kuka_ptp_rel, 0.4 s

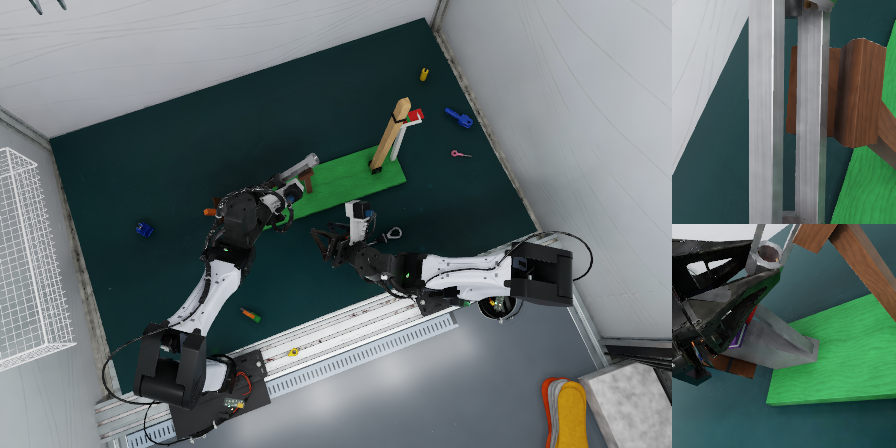R joints 62 69 22 27 30 56, 231 -38 145, 82 49 -30, 19 -72 -67, 56. L joints -34 93 49 18 7 46, 376 26 148, 67 -60 -43, -71 -35 -61, 28. Camera 9 12 1093, 23 -8 -97, -34 -94 0

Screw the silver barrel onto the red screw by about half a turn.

R: GRIP(56.3)
L: PTP_REL {A1 1.34, A2 -0.43, A3 -1.71, A4 1.21, A5 1.24, A6 0.60}
L: GRIP(0.0)
